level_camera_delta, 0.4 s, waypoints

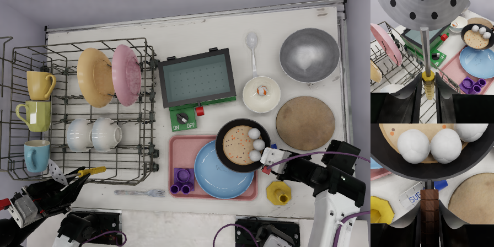R 138 787 -46, -58 76 29, 33 -10 94, 19. L -363 545 -75, 70 13 71, 71 1 -70, 16. Camera 876, -19 98 8, 98 19 0

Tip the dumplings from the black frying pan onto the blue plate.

R504496504512501485481 L500500500500500500484
